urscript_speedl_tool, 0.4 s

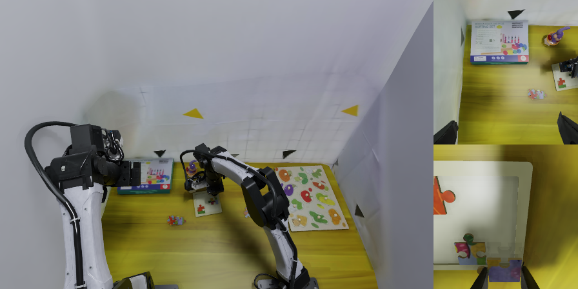R 2 871 444, 0 100 1, -20 -1 98, 28. L -266 579 342, -3 88 48, 100 0 5, 92. Camera 903, 1 78 62, 100 -2 0

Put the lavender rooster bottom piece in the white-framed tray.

speedl(in_tool([0.007, -0.005, 0.016, 0.00, 0.00, 0.00]), a=5) # right
rq_move(188) # right
speedl(in_tool([0.000, 0.000, 0.000, 0.00, 0.00, 0.00]), a=5) # left
rq_move(0) # left
